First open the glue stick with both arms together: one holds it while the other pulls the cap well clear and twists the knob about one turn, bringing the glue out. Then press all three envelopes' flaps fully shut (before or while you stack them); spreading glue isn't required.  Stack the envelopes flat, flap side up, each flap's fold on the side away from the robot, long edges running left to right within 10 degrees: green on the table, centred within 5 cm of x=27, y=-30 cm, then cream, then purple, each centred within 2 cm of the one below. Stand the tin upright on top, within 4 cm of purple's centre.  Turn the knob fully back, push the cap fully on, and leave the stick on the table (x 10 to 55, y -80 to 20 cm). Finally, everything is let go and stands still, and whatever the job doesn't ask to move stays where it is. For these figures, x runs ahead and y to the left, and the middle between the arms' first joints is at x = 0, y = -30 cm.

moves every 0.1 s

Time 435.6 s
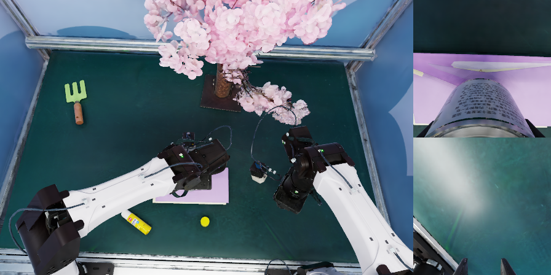C565 R551686286494599490557511582031 L490692306501597524600499500072

L505524505
L504528504
L501524502
L500519501
L500513501
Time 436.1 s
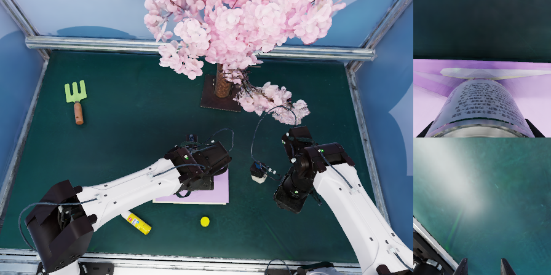C565 R551686286494599490557511582031 L492697307501597524600499500072

L499511500
L498510499499500501523
L497510499499500502523
L496511498499500502516
L496511498
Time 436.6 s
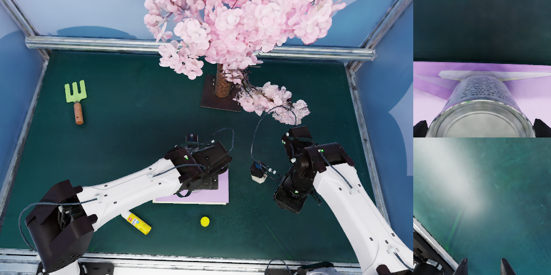C565 R551686286494599490557511582031 L492697308501597525600498500094

L497511498
L497511497
L497497497
L497483497
R487493500505500506500 L498470498
R473486500509501512500 L497462497
R462479500514501517507 L485471488496493500494
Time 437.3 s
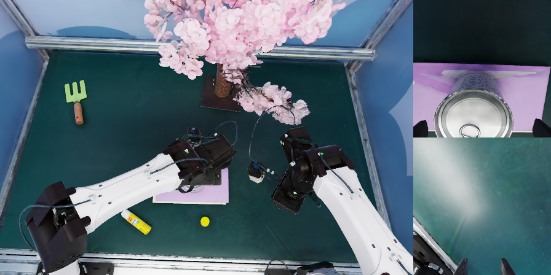C565 R547683286490599496555509583032 L494689309502596526600498501093

R456477500516502520507 L473481479494486500494
R455478500515502522507 L464489472492480499489
R454479502515503522500 L462495469491477498492
R453478504515503522506 L463499468491475497489
R452477505515503523500 L464501470491474496493
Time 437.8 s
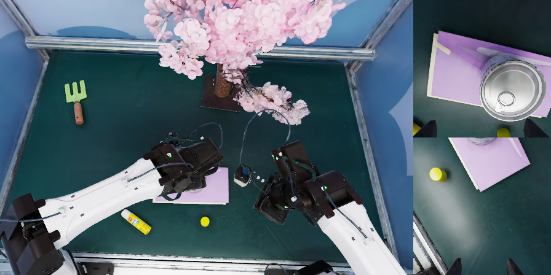C565 R532675285468594515553504585043 L483684301498598521597497523076

R452475507516504524500 L465502470491473495489
R453474508516504524500 L466502470491473495492
R452472509517504524500 L466502470491473495489
R452470511518504524500 L467502469491474495493
R465476512513504519500 L466504469490474495494
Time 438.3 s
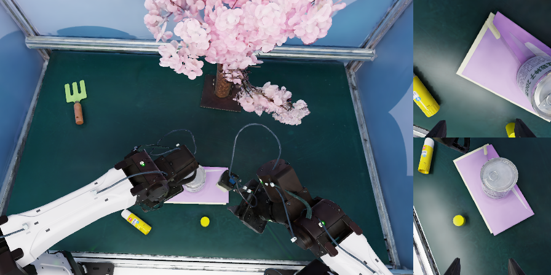C565 R515668283447579530551501586044 L470684293498599515585494552060

R479481514510505513500 L467506469490474495500
R490486515507505508500 L470510471490475496500
R494491512505504506500 L474513473490477497500
R495493509504503504500 L479513476491481497500
R496494508504502504500 L486510482493487497500
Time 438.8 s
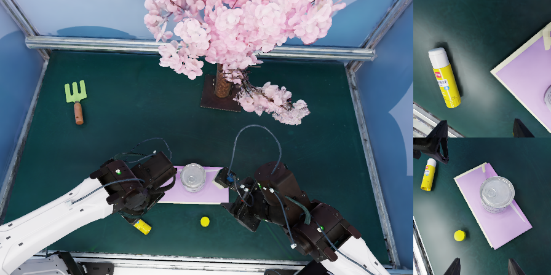C565 R512666286444575535554501584044 L460686287498600507568496573059

R496494508504502503500 L489509484494489497500
R496494507504502503500 L491509486495490497500
R496494507504502503500 L490510486495490497500
R496494507504502503500 L491509487495491497500
R496494507504501503500 L492508488495492497500
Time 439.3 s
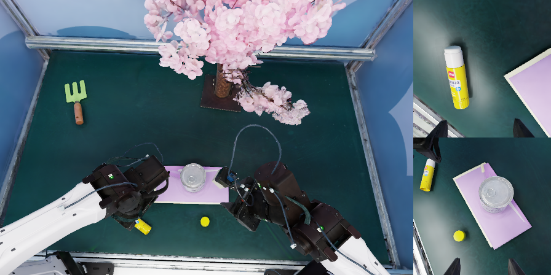C565 R512666286444575536555501584044 L456688284499600505560497580059

R496494507504501503500 L492509489495492497500
R496494507504501504500 L492509488495492497500
R496494507504501504500 L493508489496494498500
R496494507504501504500 L496506491496496498500
R496493507504501503500 L498504492496498498500
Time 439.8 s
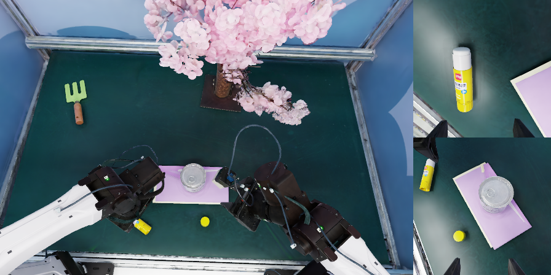C565 R512666286444575536555501584044 L454689283499600503555498584059

R496493506504501503500 L498504492496498498500
R497494506504501503500 L497504492496498498500
R497494505503501503500 L497504493497498498500
R497495505503501503500 L497504493497498498500
R498495505503501502500 L497504492497499499500
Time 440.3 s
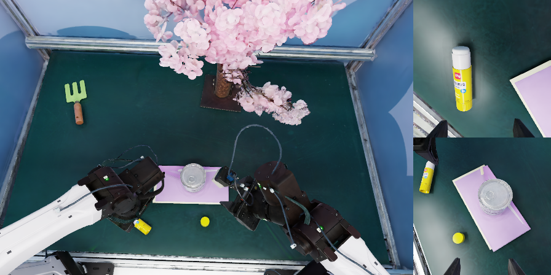C565 R512666286443574536555501584044 L455689283500600503554497584059

R498495505503501502500 L497505492496499499500
R498495504503501502500 L497505492496499499500
R498495504503501502500 L497505492496499499500
R498495504503501502500 L497505492496499499500
R498495504503501502500 L497505492496499499500
R498495504503501502500 L497504493497499499500
R498496504502501502500 L498502495
R498498503 L499500498
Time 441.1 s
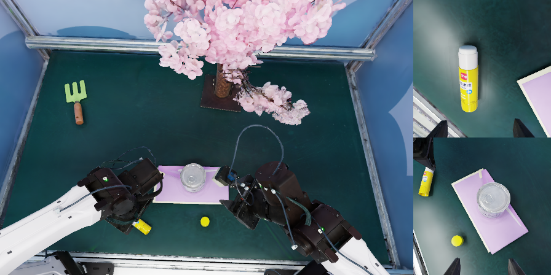C565 R512664287442572538555500583044 L454691281500600500554499584059

R499500502
hold
hold
hold
R497501502495505503500 L497514494500502500500
R493501503491511505500 L494528489500503500500
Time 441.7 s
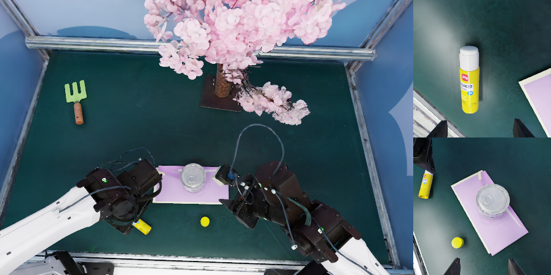C565 R511664288442572539557502582044 L453693280500600500554500584059

R493501503491511505500 L495527490500504500500
R491501503488513506500 L501524496501504499500
R490500505487516507500 L506520501503504497500
R488499506485518509500 L506522501502504498500
R486496507484520510500 L505522501501503499500
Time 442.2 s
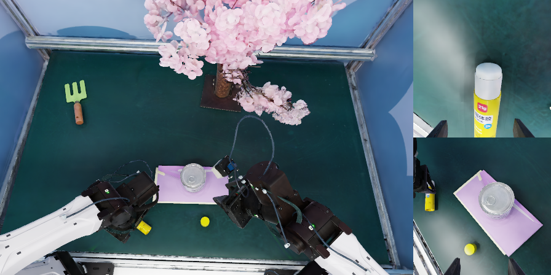C565 R508666288443573537570519569044 L450703277500600499554501584059

R486494508484521511500 L506520503501503499500
R485492509484521511500 L505520502
R485490509484522511500 L504517501501503499491
R484489510485522512500 L504513501501503499491
R484490509485522512500 L504508501500503500460
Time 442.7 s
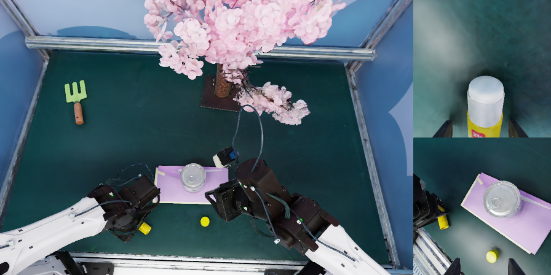C565 R503666290444574536581540544044 L451708277501600501554499584041

R485491510485522511500 L504505501500503500460
R485491510485521511500 L504489501499503500467
R485491510485521511500 L504474501498502499476
R488491508489516509500 L504473501498502499476
R488491508489516508500 L506465503496502495476
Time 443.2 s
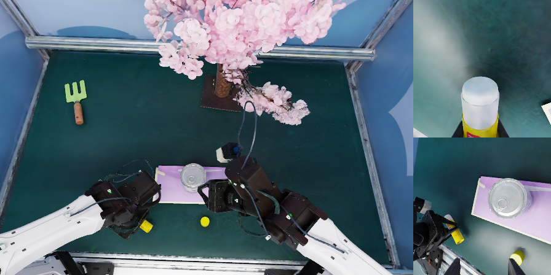C565 R500666292444575535582555515044 L453703279504600501555497584024

R488491509489516509500 L504463502493502493490
R489491508492513507500 L502469501493502494490
R489492508490515507500 L508468503491503489490
R487492508489516508500 L512467505488503486490
R488492508492513507500 L512473505490503488490
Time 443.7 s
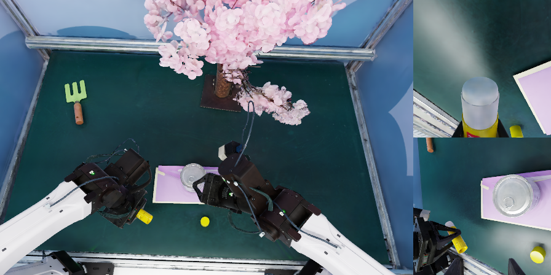C565 R496666293443575535578562492044 L455690284518598494552496586024

R489493508490514507500 L519477510489504486490
R488493508489516508500 L523482511486505485490
R489493508492513506500 L520486511488504487490
R489493508491514507500 L525486516489504485490
R488493509490516507500 L528485516489503483490
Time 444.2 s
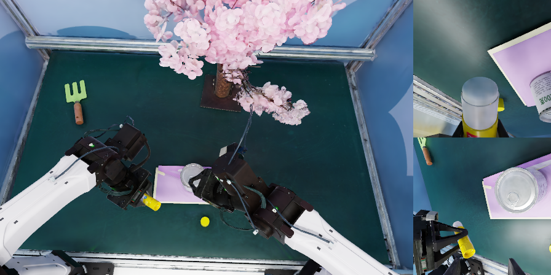C565 R494666295443575534570566471044 L462684290533593482552498585024

R489492508492514507500 L525487516490503485490
R488493508491514507500 L527486519490502483490
R489493508490515507500 L528485517489502483490
R489494509491514506500 L527486517490502484490
R490494508492512506500 L524488515490502485490
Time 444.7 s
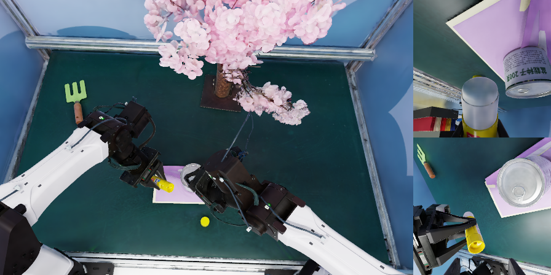C565 R491665296443575534558566452044 L471681299549583473551498586024

R491494507493511505500 L520489510491502487490
R492494507495509504500 L518489509491502488490
R492494507496508504500 L516490507492502490490
R493494506497507503500 L514492506493501491490
R494495506498506502500 L512493504494501492490
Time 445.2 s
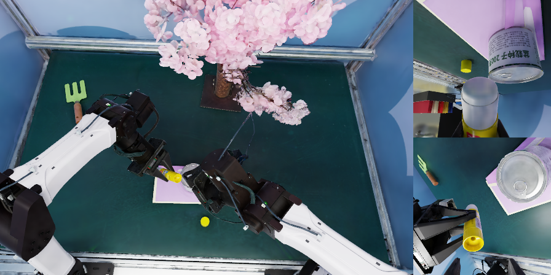C565 R490665297442575533549564441044 L477678303557575467552499586024

R494495506498505502500 L511494504494501493490
R492495507496508503500 L509496503495501495490
R490495508493511505500 L507497501496501496490
R489494508492512505500 L504498499496501497490
R491495507495509504500 L504498499497501497490
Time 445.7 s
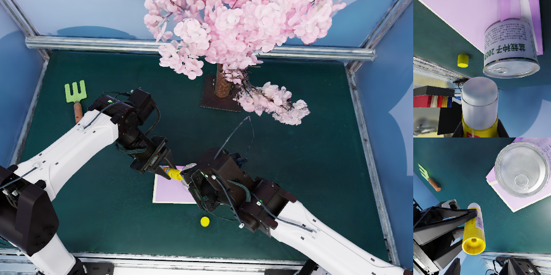C565 R488665298442575533539561431044 L478677304559573465552499586024

R494495506498505502500 L504499499497501498490
R496495505500503501500 L504499499497501498490
R497496505 L504499500497501498490
R497496505 L504499500497501498490
R497496505 L504499500497501498490
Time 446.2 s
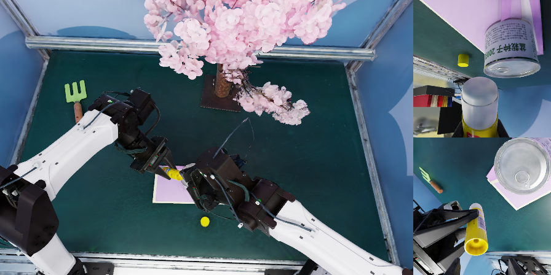C565 R487665298442574533536560429044 L478677304559572465552499586024

R497496505 L504499500497501498490
R497496505 L504499500497501498490
R497497504 L503500499
R498498502 L503499499
L503499499
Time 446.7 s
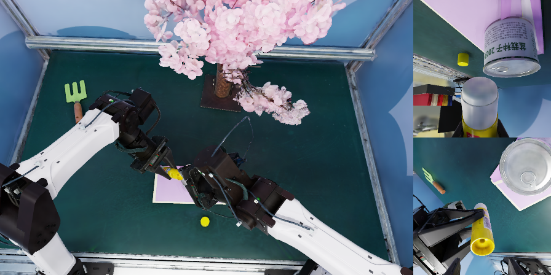C565 R487664299442574535535561429044 L479677304560572464552500585024

L503499499
L502499499
L503499499
L502500500
L502500500
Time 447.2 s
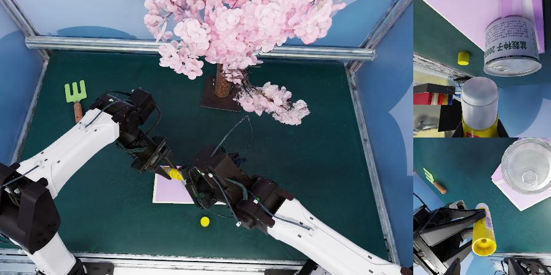C565 R486664300442574535535561429044 L479677304560571463552500585024

hold
hold
hold
hold
hold
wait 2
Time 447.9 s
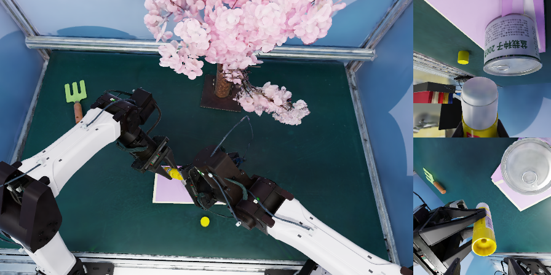C565 R487664300442574535536561429044 L479677304560570462552501585024

hold
R498505503
R496507505
R494508507
R494505507
R494502507
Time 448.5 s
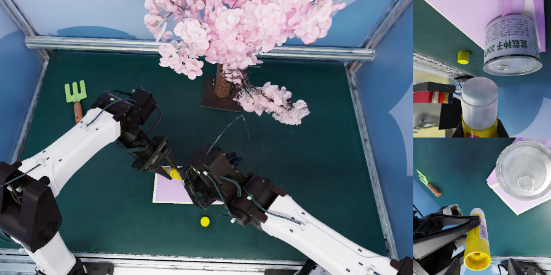C565 R486667300444576533537559429044 L479677304560570462552501585024

R493501507
R493502507
R493503507
R495502506
R496500504
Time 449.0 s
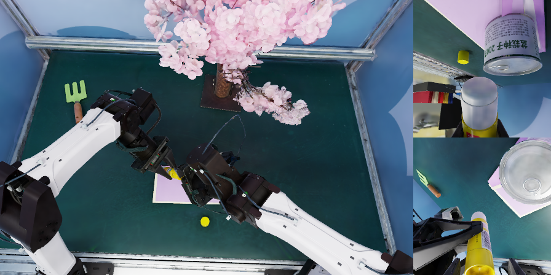C565 R484669302444575534537560429044 L479677304560570462552501585024

R497498503501500502470
R498499503501500502470
R498499503501500502484
R499500502500500501491
R499501501500500501491
R499500502500500501491
R499501502514483493490
